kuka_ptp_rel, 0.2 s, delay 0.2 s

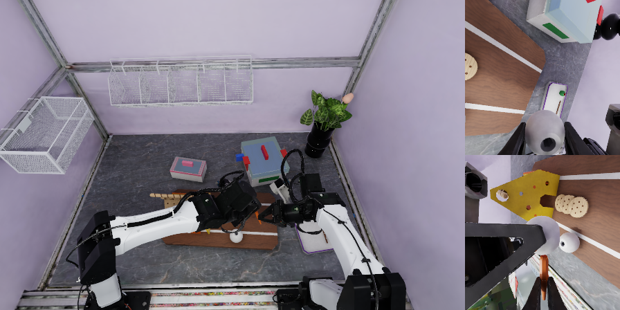R joints 2 68 49 -56 -55 5, 213 -159 162, 12 83 -54, 12 -56 -82, 8. L joints -63 105 85 -26 -12 -90, 256 -131 161, 48 -52 -71, 33 -64 69, 37. Camera -118 -63 881, 64 -1 -77, -2 -100 -1

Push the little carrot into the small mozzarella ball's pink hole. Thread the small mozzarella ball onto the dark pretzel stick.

R: PTP_REL {A1 0.25, A2 0.63, A3 0.76, A4 0.22, A5 -0.01, A6 0.26}
R: GRIP(0.0)
L: GRIP(0.0)
